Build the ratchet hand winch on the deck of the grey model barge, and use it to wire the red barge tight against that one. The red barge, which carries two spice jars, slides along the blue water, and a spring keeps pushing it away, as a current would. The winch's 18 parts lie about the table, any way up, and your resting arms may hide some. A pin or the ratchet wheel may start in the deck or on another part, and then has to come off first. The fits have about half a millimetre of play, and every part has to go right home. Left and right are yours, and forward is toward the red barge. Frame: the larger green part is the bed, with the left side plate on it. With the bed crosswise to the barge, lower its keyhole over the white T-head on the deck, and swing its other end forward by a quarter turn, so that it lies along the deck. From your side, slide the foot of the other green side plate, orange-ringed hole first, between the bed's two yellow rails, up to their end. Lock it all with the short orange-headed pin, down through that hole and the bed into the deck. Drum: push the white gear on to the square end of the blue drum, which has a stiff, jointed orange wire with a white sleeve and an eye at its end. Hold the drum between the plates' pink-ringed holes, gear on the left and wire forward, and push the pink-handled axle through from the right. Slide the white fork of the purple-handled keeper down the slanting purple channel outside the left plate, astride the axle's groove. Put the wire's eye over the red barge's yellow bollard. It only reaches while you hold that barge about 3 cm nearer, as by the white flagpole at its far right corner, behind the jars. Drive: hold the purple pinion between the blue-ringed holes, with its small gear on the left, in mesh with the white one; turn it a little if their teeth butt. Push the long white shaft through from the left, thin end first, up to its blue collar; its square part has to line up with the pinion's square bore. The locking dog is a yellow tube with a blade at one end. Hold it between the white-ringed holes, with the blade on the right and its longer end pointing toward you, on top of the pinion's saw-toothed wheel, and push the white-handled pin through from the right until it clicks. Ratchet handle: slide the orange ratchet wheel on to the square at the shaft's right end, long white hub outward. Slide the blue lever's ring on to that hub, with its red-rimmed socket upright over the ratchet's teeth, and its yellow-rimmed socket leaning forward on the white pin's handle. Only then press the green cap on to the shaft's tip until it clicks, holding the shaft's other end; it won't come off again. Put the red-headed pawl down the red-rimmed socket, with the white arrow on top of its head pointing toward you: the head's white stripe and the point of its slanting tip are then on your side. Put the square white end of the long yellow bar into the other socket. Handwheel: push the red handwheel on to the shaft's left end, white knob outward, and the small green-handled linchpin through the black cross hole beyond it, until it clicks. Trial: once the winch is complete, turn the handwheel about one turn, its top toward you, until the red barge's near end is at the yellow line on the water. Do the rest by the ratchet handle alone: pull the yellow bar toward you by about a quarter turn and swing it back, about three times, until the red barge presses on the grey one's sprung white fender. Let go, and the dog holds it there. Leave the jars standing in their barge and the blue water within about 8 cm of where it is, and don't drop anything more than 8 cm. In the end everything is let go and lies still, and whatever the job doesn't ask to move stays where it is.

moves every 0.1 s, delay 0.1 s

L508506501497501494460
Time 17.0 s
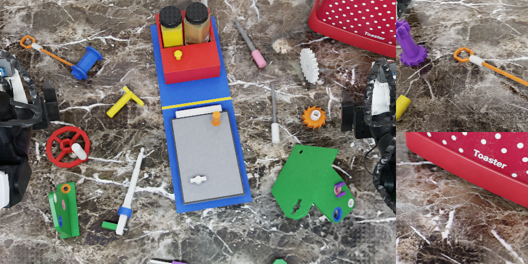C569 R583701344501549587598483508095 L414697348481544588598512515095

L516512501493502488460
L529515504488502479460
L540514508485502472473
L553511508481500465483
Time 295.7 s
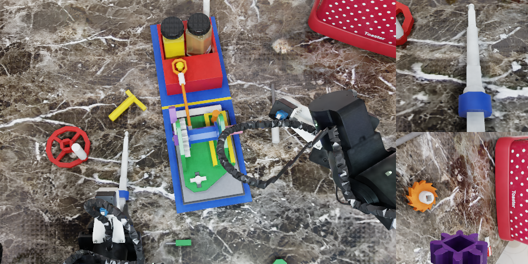C569 R558678322512571569536432564021 L461712292497555584600504501028

L509504506499501496500
L508504506499501497500
L507504505499500496500
L506505504499500497500
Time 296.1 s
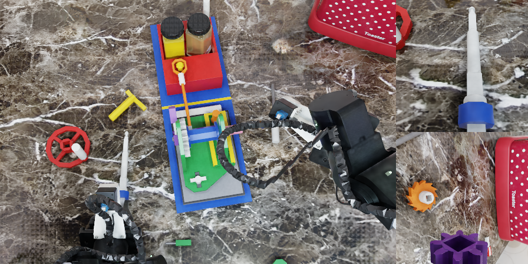C569 R558678322512571569536432564021 L461713294497554584600504501028

L506505503498501497500
L506503502498501497500
L507502502498501496500
L508502501499501496500
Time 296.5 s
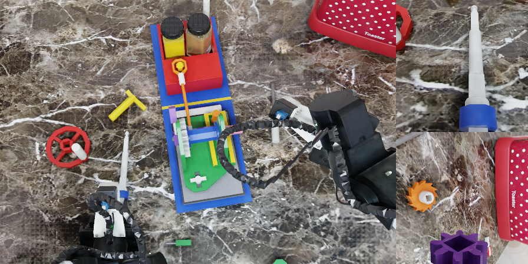C569 R558678322512571569536432564021 L461713294497554584600505501028

L508501501499500496500
L507501501499500496500
L506501501499500497500
L505501501499500497500
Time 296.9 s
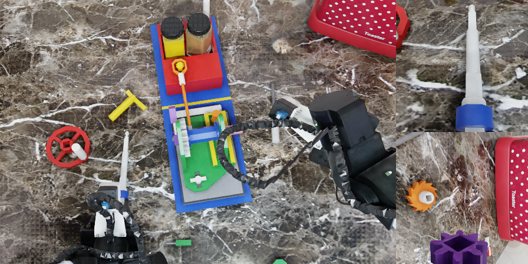C569 R558678322512571569536432564021 L462714294498555584600503501028

L504501501
L503500500
hold
hold
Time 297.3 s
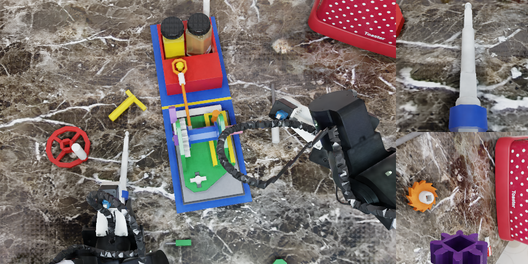C569 R558678322512571569536432564021 L463714295499555583600501501028

hold
hold
L501499500500500500471
L500499500500500500471
L500500500500500500489
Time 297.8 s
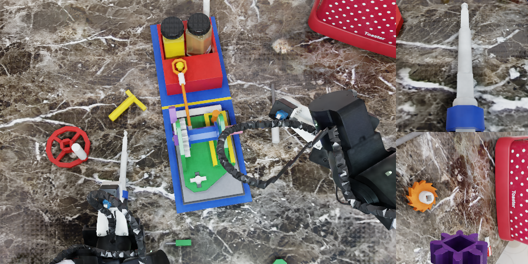C569 R558678322512571569536432564021 L463714295499555583600501501011

L499499500500500500489
L499500500500500500489
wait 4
R492498498500497500490 L496496499500500502490
R485496495499494500490 L493492499499500505490
R471492492499490499490 L492483499499500506490
R459487489499486499490 L494475499499500506490
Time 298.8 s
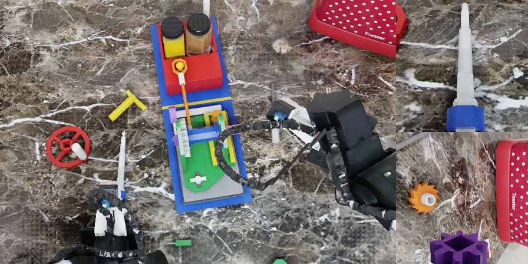C569 R555678321510571570534432565021 L462713294498556583600503500012

R445484484500481500490 L498461500499500506490
R439484479500478500490 L500452501499500507490
R432490473500475500490 L502439500498501508490
R428495470501474499490 L500432499497501510490
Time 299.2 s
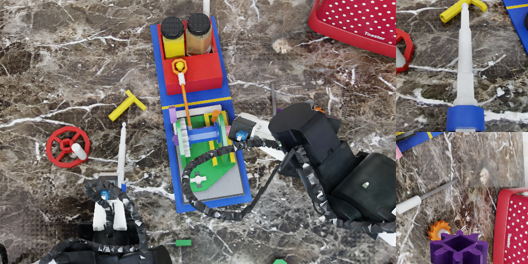C569 R536672317493570571520431570021 L464699295498556583600503500012

R431503467501474499490 L491431498491505516490
R434507468501476500490 L481434496485508522490
R444507472502479501490 L471451495476514529490
R450508474502481502490 L466467493468519534490
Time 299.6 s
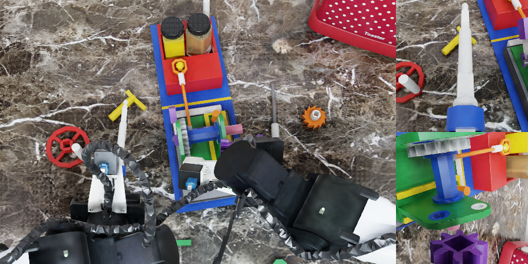C569 R515675306475571566499432573021 L466675296497562579600509496012

R462508484502485502490 L468488491462525534490
R472510492501489501490 L474499488458530531490
R486513502501494499490 L483507486457536523490
R494515507500496498490 L490509485456540514490
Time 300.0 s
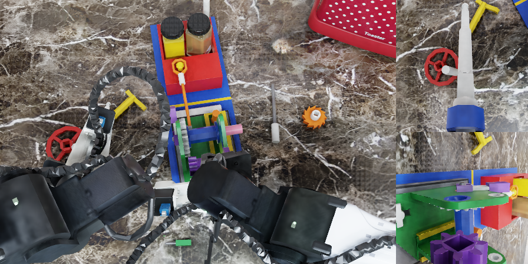C569 R504677302465570562491431572021 L457666297488583555592530474012

R499513505500498498490 L498508486458544502490
R502511503 L505506488460546493490
R502508499 L511506493467548482490
R502507498500498497490 L516506497473548474490
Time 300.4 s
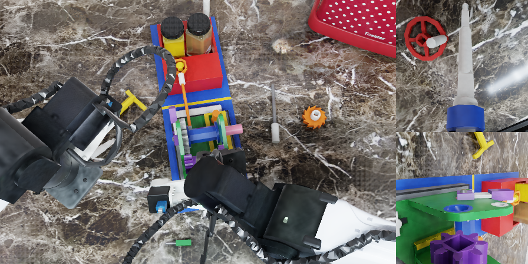C569 R502679303464570562490431572021 L452669297496598519577515437012

R502507498500498497490 L517507504484546465490
R502507498500498497490 L518508511492545459490
R502507499 L515514517503540453490
R502507499 L513522521511536451490
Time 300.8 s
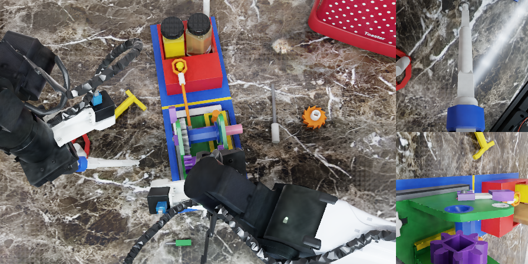C569 R502680303464570562489431572021 L450672300526596495550482415012

R502505499 L508528518520529451490
R501503500 L505528518527523451490
L503524513531515456490
L501518512533509461490
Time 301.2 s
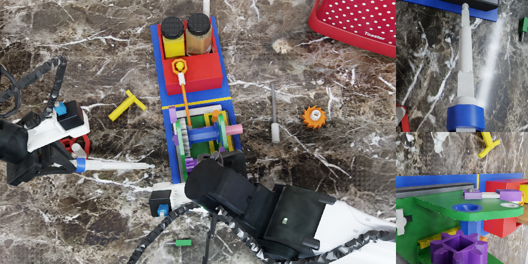C569 R503681303464571561487431572021 L447685303562578494523474406012

L503510510531503469490
L503504509527499474490
L511499509519498481490
L516496509511498486490
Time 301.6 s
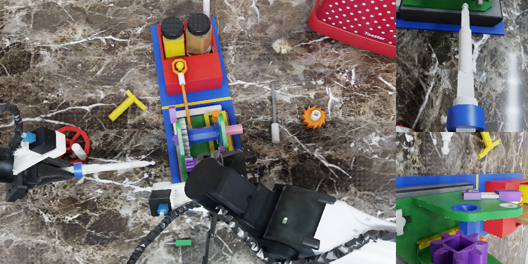C569 R503681303464571561487431571021 L445692303580560508517491402012

L522493509507498489490
L524491508504498491490
L523490504502499491490
L520489503501499492490
